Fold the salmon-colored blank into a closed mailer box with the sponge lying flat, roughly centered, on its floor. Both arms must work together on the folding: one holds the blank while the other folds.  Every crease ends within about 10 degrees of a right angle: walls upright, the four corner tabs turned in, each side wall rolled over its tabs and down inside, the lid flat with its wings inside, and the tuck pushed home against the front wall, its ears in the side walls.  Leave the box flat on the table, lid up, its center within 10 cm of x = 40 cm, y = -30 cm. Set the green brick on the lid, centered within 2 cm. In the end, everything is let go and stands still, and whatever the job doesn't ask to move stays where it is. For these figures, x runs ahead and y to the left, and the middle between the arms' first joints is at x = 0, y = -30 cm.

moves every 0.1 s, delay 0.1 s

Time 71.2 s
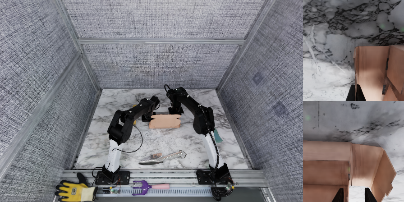C550 R544706377501599486600501509030 L494714374499599512600501503002

R511484517518501501500
R510488514514501501500
R509486517516501502500
R509483520517500502500
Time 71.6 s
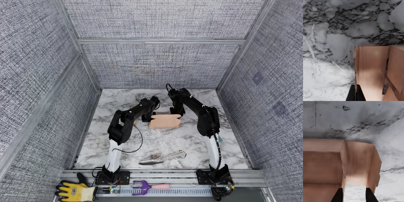C550 R547706377501600492600499509030 L494714374499599512600500504002

R511484517516500502500
R510482518516500502500
R508483517515500502500
R508483517515500502500
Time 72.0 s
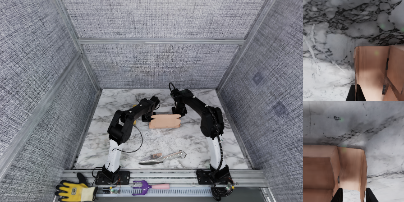C550 R550707379500600499600500509030 L494714374499599512600500504002

R508484516515500501500
R507483515514500501500
R504482514512500501500
R502482513511500501500
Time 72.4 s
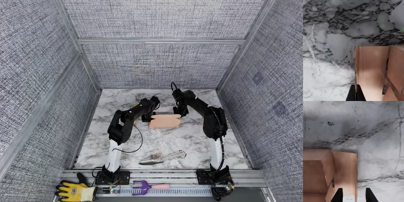C550 R552707380500600504600500509030 L494714374499599512600500504002

R501483511510500501500
R501483510509500501500
R501483509508500501500
R501484508507500501500
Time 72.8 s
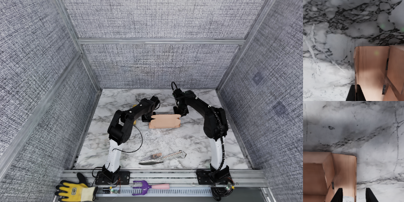C550 R552705381500600508600500509030 L494714374499599512600500504002

R501489506505500501500
R501497503
R501502501
R500504499
